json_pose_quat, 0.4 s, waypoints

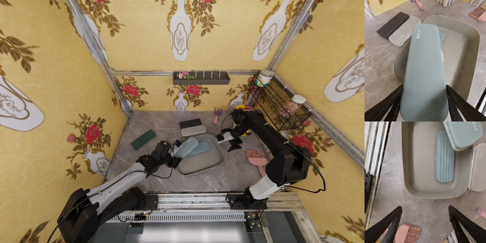R 285 -208 173, -10 33 -94, 96 27 -1, 89. L 237 97 127, 48 -52 -70, -73 -68 1, 75. Camera -59 61 800, 65 0 -76, 0 -100 -1
{"right": {"position": [0.285, -0.208, 0.173], "rotation": [0.141, -0.593, -0.786, -0.104], "gripper": 0.089}, "left": {"position": [0.237, 0.097, 0.127], "rotation": [0.158, 0.847, -0.366, 0.352], "gripper": 0.075}}

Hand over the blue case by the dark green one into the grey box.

{"right": {"position": [0.285, -0.208, 0.174]}, "left": {"position": [0.223, 0.003, 0.114], "rotation": [0.249, 0.734, -0.534, 0.339], "gripper": 0.034}}
